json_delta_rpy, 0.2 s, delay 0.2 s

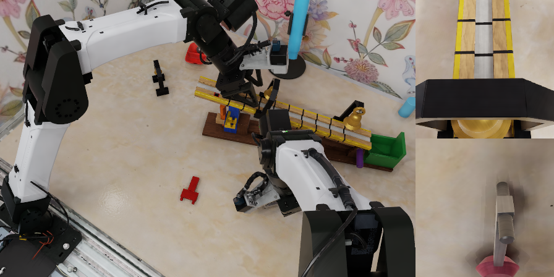R 342 -130 33, 25 -23 -94, 67 74 0, 55. L 458 42 157, 22 -56 -80, -94 -33 -3, 59. Camera -7 -140 714, 46 30 -83, 54 -84 -1

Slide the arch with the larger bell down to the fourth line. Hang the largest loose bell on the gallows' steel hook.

{"right": {"position": {"x": -0.1, "y": 0.2, "z": -0.2}, "grip": 0.60}, "left": {"position": {"x": 1.0, "y": -3.6, "z": -1.1}}}
